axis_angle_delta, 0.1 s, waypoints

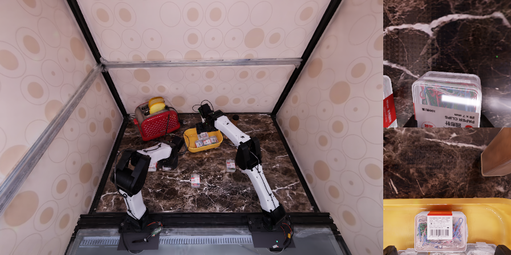R 516 -25 89, 43 11 -89, 23 -97 -1, 83. L 303 208 21, 19 23 -95, 0 -97 -24, 52. Camera -140 57 880, 65 0 -76, 0 -100 -1

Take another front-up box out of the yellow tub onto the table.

right position: -0.1 0.7 -2.9; rotation: 0.64 0.34 0.68 0.6; gripper: 8.2
left position: 0.0 0.0 2.0; rotation: 0.23 0.91 -0.34 0.8; gripper: 6.0
